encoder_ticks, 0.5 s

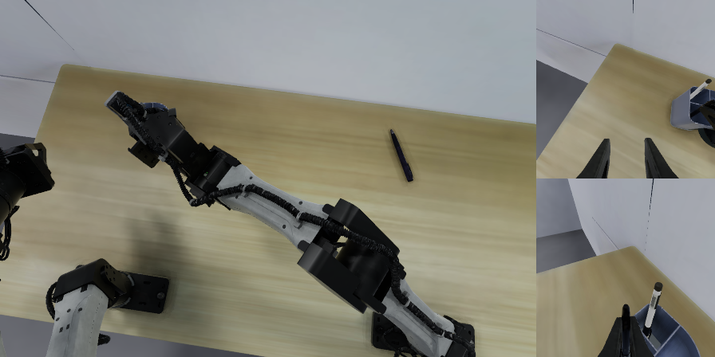R joints 63 144 113 14 0 0, 323 317 136, 44 85 -30, 89 -46 0, 7. L joints 32 40 45 -46 5 4, 213 424 224, 69 32 -65, 42 -91 0, 31. Camera 100 15 701, 25 4 -97, 14 -99 0
2763,3690,3333,2204,2049,2044,7,2410,2506,2562,1527,2107,2098,31

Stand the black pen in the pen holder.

2761,3696,3331,2221,2048,2044,0,2410,2506,2562,1527,2107,2098,31
